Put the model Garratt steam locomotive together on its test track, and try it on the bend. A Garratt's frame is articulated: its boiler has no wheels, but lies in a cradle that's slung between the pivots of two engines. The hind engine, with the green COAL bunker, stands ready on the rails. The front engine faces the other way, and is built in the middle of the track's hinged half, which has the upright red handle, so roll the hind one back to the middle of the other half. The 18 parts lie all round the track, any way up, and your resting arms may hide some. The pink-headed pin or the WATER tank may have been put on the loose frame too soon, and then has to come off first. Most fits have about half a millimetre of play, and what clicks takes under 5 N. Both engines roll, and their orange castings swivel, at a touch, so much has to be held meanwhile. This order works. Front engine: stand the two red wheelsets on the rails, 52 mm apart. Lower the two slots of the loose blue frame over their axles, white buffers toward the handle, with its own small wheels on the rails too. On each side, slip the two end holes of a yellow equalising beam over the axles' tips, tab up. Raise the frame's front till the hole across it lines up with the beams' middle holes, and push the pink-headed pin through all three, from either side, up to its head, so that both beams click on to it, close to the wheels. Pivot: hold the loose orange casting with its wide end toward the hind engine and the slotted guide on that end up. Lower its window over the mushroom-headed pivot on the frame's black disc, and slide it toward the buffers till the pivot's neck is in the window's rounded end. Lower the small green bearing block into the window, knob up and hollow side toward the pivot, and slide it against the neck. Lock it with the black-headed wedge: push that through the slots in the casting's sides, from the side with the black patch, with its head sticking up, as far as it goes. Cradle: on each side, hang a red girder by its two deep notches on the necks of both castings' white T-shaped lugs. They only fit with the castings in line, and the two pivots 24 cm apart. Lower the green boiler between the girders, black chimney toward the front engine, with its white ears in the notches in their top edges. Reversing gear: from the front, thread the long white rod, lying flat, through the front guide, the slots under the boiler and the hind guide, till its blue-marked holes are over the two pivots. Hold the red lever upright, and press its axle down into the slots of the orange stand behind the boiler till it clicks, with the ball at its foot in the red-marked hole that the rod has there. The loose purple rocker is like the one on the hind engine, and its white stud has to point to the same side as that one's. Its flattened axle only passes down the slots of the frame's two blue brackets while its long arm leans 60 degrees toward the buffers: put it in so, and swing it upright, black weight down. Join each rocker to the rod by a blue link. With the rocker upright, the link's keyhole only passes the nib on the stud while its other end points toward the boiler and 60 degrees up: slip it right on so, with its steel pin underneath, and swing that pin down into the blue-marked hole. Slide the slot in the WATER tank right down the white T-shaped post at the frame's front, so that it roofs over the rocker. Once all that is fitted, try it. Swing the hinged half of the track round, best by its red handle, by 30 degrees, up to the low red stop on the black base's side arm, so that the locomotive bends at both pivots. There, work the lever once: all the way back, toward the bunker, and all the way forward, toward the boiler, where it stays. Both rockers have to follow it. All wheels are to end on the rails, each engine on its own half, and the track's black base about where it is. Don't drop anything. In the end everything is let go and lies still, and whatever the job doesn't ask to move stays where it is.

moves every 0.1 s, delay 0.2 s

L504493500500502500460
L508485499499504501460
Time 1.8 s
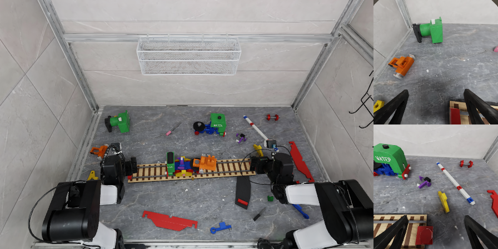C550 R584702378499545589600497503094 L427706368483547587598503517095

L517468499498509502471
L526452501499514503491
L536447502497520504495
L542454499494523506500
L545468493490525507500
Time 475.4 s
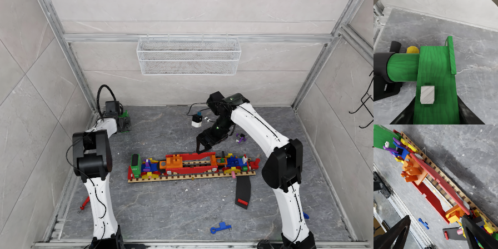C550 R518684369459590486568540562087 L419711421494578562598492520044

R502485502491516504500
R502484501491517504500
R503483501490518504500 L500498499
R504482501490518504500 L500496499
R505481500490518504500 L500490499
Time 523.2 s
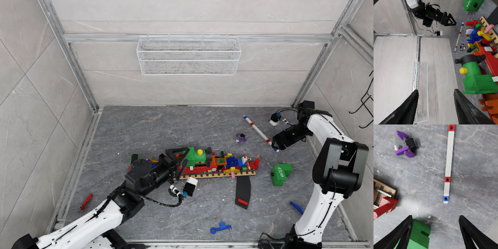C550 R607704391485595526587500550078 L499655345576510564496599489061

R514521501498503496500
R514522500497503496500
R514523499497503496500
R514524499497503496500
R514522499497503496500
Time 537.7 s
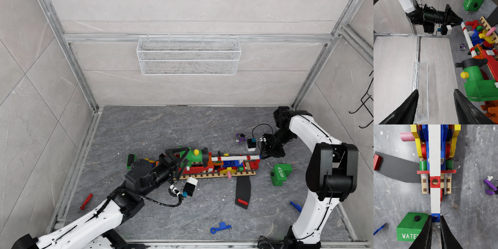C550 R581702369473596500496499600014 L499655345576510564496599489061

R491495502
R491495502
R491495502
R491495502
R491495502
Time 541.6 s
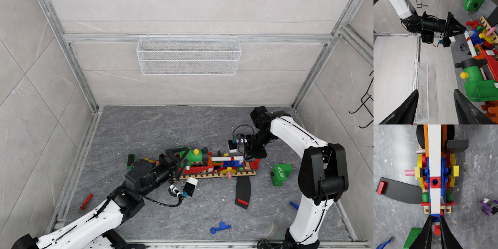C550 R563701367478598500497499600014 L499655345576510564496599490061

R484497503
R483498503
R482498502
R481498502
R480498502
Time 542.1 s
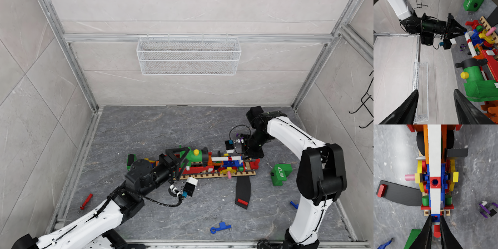C550 R560701367479598501497498600014 L499655345576510564496599490061

R481498502
R482498503500500503490
R481498502500500503490
R482498502500500503490
R481498502500500503490
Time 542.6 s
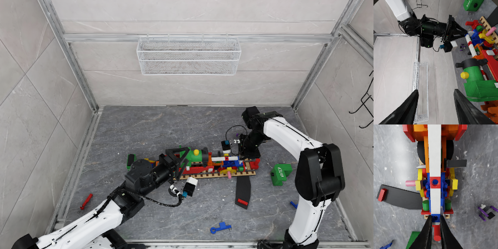C550 R557701367480598502497497600014 L499655345576510564496599490061

R481498502500499503490
R481498502499499503490
R481498502499500503490
R482498502499500503490
R482498502500499503490
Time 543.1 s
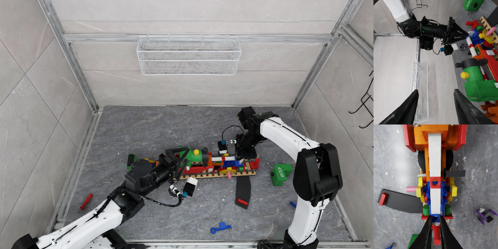C550 R553701367480598502496497600014 L499655345576510564496599490061

R482498501500499503490
R482498501500498503490
R485498502500498503490
R487498502499499503490
R489498501499499503490
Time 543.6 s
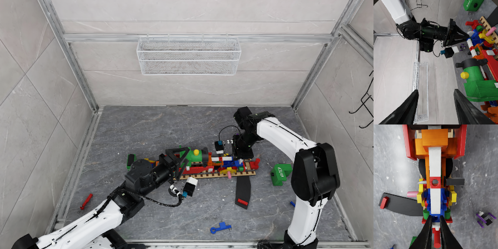C550 R550701367480598502496497600014 L499655345576510564496599490061

R489499501499499503490
R490498501499499503490
R490498501499499503490
R492498501500499503490
R494498501500499503490
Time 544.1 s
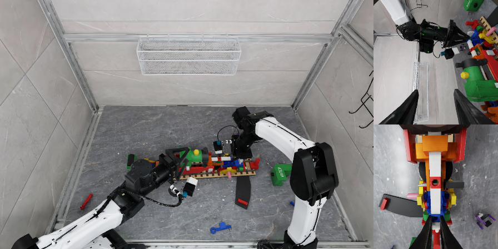C550 R549701367480598501496498600014 L499655345576510564496599490061

R495498501500500503490
R495498501500499503490
R495498501501499503490
R496498501
R496498501
R496498501
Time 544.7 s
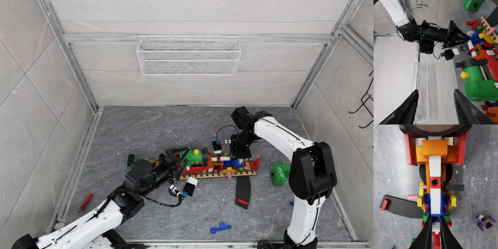C550 R548701367479598501495498600014 L499655345576510564496599490061

R497498501
R497498501
R498498501
hold
R499498501
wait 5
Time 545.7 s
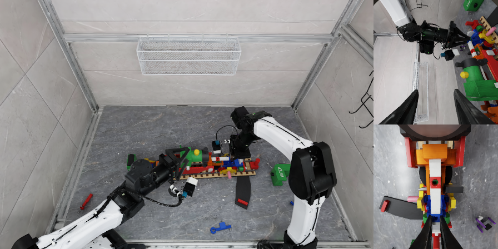C550 R548701367478598501495498600014 L499655345576510564496599490061

hold
hold
R501498500500501500522
R501498500500501500522
R504499501500501498517
R511501501501501494500
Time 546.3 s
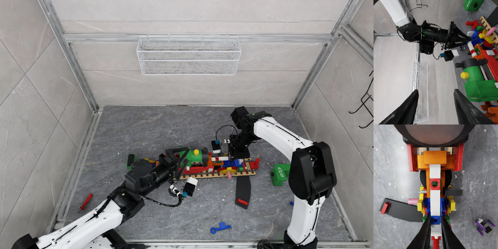C550 R544700367472596500495498600034 L499655345576510564496599490061

R513502501501501492500
R512502500501501492500
R512502500501501493500
R511502500501501494500
R508501500500501495500
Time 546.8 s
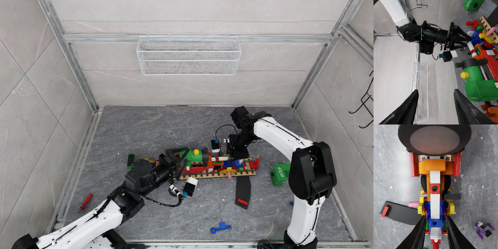C550 R545700367473596500495498600034 L499655345576510564496599490061

R505501499500500497500
R503501499
hold
hold
hold
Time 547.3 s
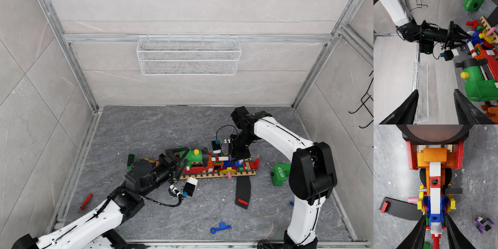C550 R547700367477597501495498600034 L499655345576510564496599490061

hold
R500497500
R502494500
R504486501
R505478502
R505475503
R505476502
R505480500500501502500
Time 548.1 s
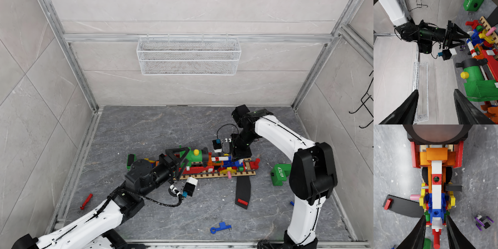C550 R548696367477597501495498600034 L499655345576510564496599490061

R505483500499501503500
R506488500499500510500
R504492500499500516500
R502496500499499523500
R499502498499498527500
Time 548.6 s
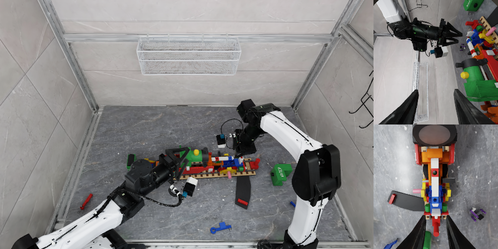C550 R551690368473596502496497600034 L499655345576510564496599490061

R495504499499497527500
R492503501500497527500
R491501502502497528500
R491501502501498529500
R492501501501498525500
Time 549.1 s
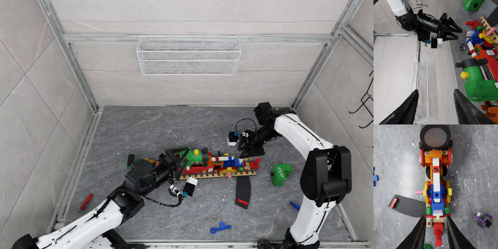C550 R554691366449586499498500600034 L499655345576510564496599490061

R492498502502498522500
R490500502501498516500
R491501501500498512500
R492502501499499508500
R494504500498499507500
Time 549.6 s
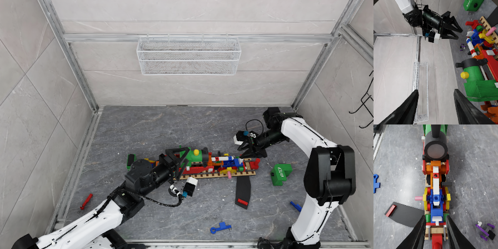C550 R553690367433575500497497600034 L499655345576510564496599490061

R495505500497500506500
R495505500497500506500
R496506500497500504500
R498507500497500503500
R499505499
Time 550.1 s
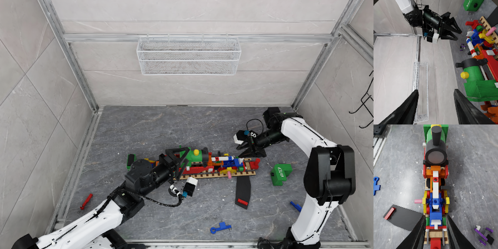C550 R552690367430572499496497600034 L499655345576510564496599490061

R500502499
hold
hold
hold
R498502501501501499500
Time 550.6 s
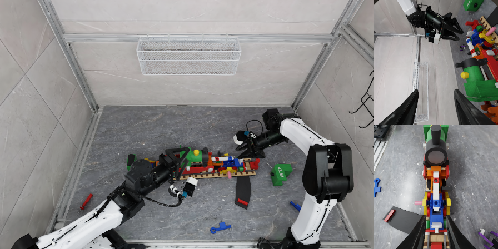C550 R552691367429570498496499600034 L499655345576510564496599490061

R495504503
R492507503
R490507504
R487510502
R486510501
R488510502
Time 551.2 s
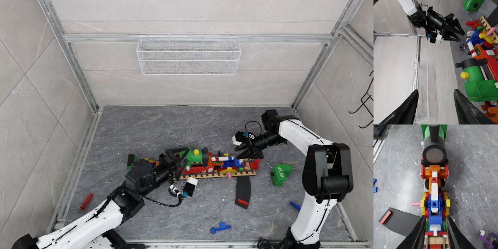C550 R550693367429570499497498600034 L499655345576510564496599490061

R491507503
R493507503
R493508501
R493508500
R493507499
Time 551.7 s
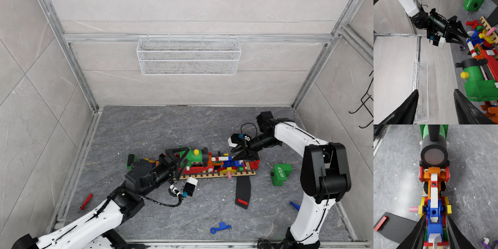C550 R547696367429570500497497600034 L499655345576510564496599490061

R493506499499500499500
R495504499
R496503500
R497502500
R498502500
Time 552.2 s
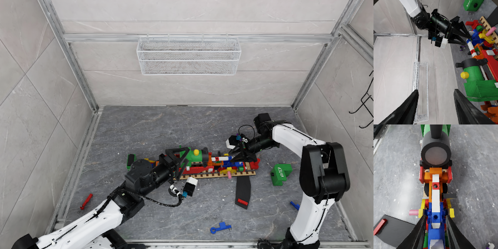C550 R545698366429570499496498600034 L499655345576510564496599490061

R498502500
R498502500
R498502500
R499502500
hold
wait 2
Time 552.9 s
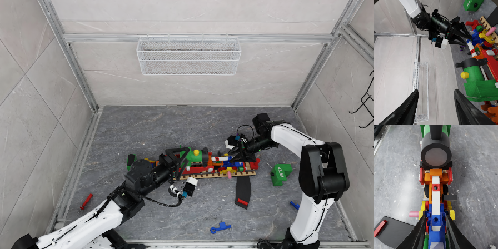C550 R544698366429570499497499600034 L499655345576510564496599490061

hold
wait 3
R501501500500500499475
R501501501500500499475
R501500501500500500486
hold
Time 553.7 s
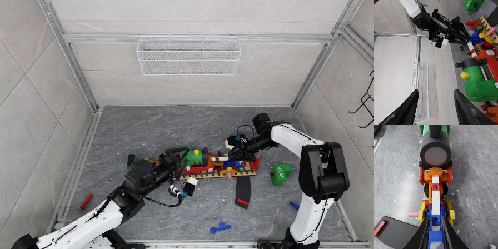C550 R545698366429571499497499600014 L499655345576510564496599490061

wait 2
R498500501
R494500502
R492499503
R492499503
R492499503
R492499503
R490499503
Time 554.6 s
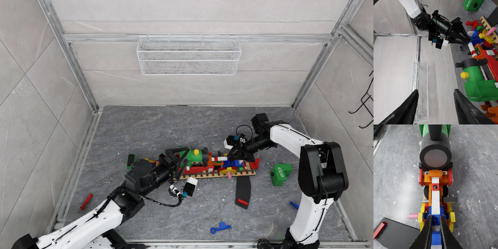C550 R543698366429570498497499600014 L499655345576510564496599490061

R489499503
R490499503
R490499503
R490499502
R491499502
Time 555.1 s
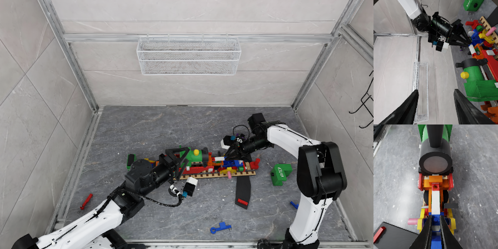C550 R540698366429570498496499600014 L499655345576510564496599490061

R491499502
R491499502
R490499502
R489499502
R490499502
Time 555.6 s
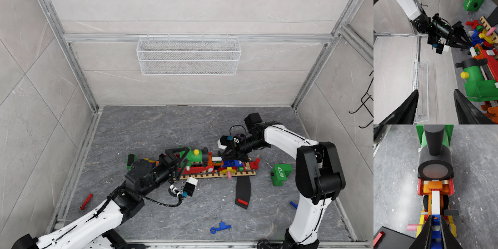C550 R536698366429570498496499600014 L499655345576510564496599490061

R491499502
R491499502
R491499502
R491499502
R490499502
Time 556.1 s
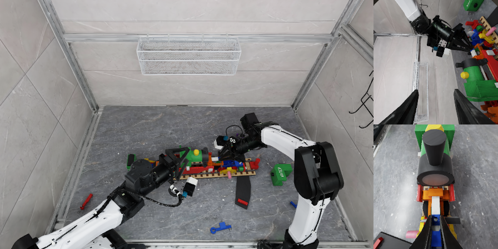C550 R533698366429571498496500600014 L499655345576510564496599490061

R490499501
R490499500
R491499500
R494499500
R496499500
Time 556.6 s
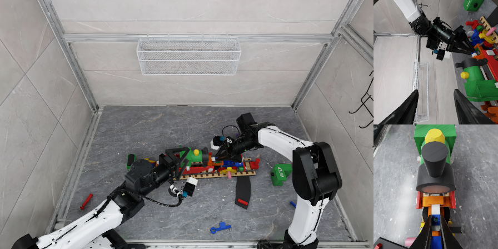C550 R530698366429571498496499600014 L499655345576510564496599490061

hold
hold
hold
R499499500501500501519
R499499500501500501519
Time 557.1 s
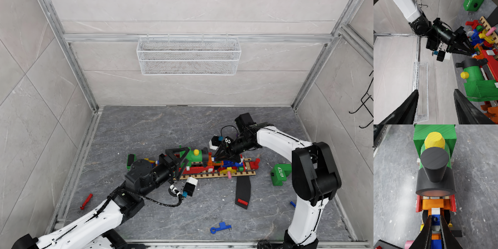C550 R529698365429571498497499600014 L499655345576510564496599490061

R499499501501500501513
R499497502
R499496502
R500497501
R500497501
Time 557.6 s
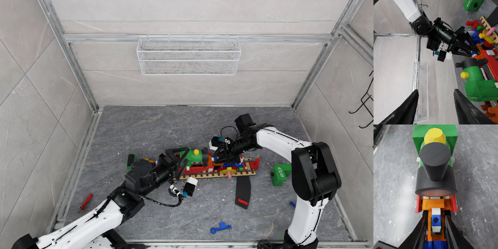C550 R529699365429571498497499600032 L499655345576510564496599490061

R500497500
R500497500
R500497500
R500497500
R500497500
R499497500
R499497500
R499497500
R500497500
R499497500
R499497500
R499498500
R500497500
R500498500
R500498500
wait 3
R502497501 L496501500498498500500
R505495501 L492502500496496500500
R509491501 L482504499491492499500
R512487501 L474507499486488499500
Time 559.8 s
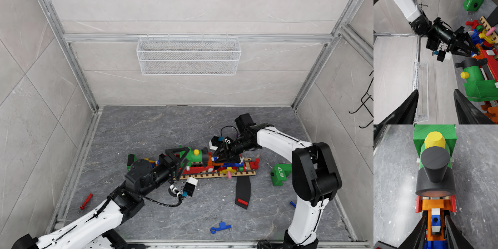C550 R529698365429570498497499600032 L499655345576511564496599489061

R516482503 L468512499482484500500
R517480502 L464518501479482501500
R515482501 L462521502477480501500
R513485499 L460521502477480500500
R509489498 L460522500477480500500
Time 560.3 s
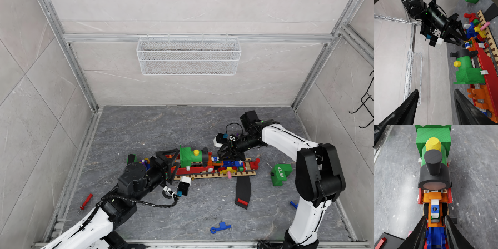C550 R534693366429570499498499600032 L488657344564521574500596473061

R508491498 L460522499477480500500
R505493499 L463521497478481500500
R503495500 L466519497480483500500
R502496501 L465520496480483500500
R502496501 L463520495479482500500
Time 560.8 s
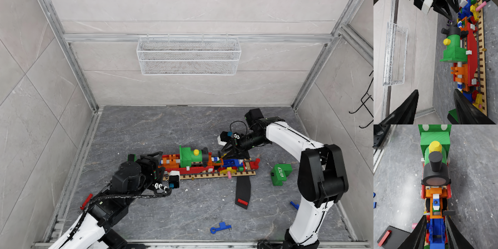C550 R536691366429570498497500600032 L475663344546539580510587451061

R502496501 L462520494479481500500
R502496502 L462520493478481500500
R501496502 L462522493478481500500
R501498501 L463522492478481499500
L464524491477482499500
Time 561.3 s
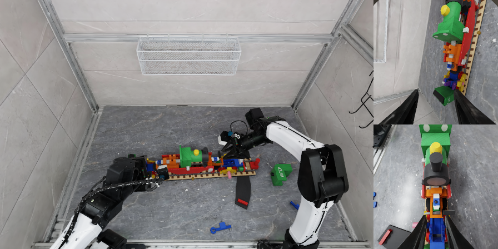C550 R537690366429570498497499600032 L460668343527556578525574438061

L465524490477483499500
L466522489478484499500
L468522488478484498500
L469522488478484498500
L470522488478484497500
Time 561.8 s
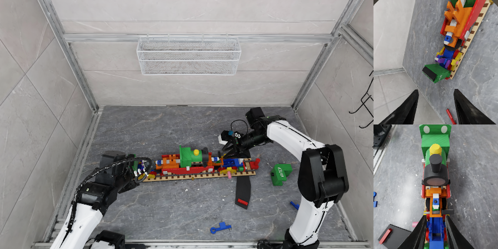C550 R537690366429570498496499600032 L445676343507575566543558430061

L470521488479484497500
L470520487479484497500
L470520487479484497500
L471521487479484497500
L474520487480486497500
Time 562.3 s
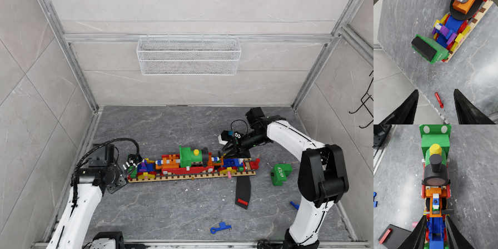C550 R537690366429570498496499600032 L431685341494589545561539431061

L476518487481487497500
L474517487481486498500
L471518486479484498500
L469521484478483498500
L469522483477482498500
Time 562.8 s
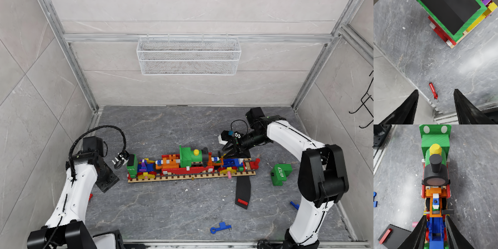C550 R537690366429570498496499600032 L419692341490596524575524438061

L470522482477483499500
L473519482478484499500
L481514482482487499500
L486511481484489498500
L489510481485491498500
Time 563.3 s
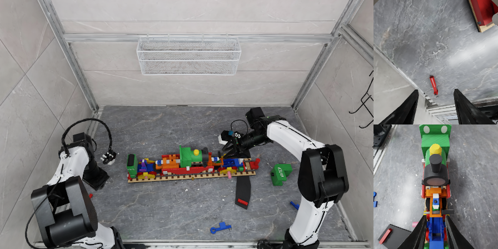C550 R537690366429570498496499600032 L406700340488599502587511453061

L490510482485492497500
L493509482485493497500
L496507482487494497500
L499504482488496497500
L499504481488496497500
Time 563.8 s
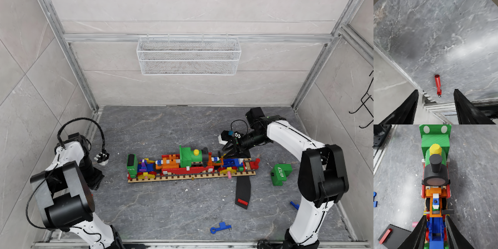C550 R537690366429570498496499600032 L400704340489599493592508461061

L499505482488496497500
L498506482488496497500
L499506482488496497500
L501503482489497497500
L503501482490498497500
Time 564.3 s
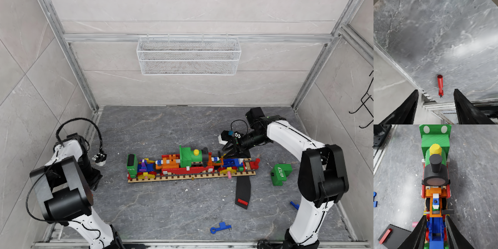C550 R537690366429570498496499600032 L398706340489599489593506464061

L505500482490499497500
L505500482491499497500
L505500482491499496500
L506500483491499496500
L505500484491499497500
L505500487493500497500
